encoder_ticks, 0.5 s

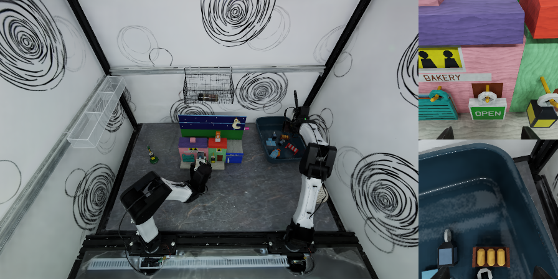R joints -15 137 120 -33 0 -1, 600 -451 114, 62 -16 -77, -24 -97 1, 68. L joints -44 99 36 37 -40 -17, 365 93 104, 94 -4 -35, -4 -100 -1, 55. Camera -128 55 890, 64 0 -77, -1 -100 0
1882,3603,3410,1670,2048,2042,68,1544,3178,2453,2469,1597,1856,55

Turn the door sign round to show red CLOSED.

1882,3603,3410,1670,2048,2042,68,1587,3254,2496,2531,1640,1883,54
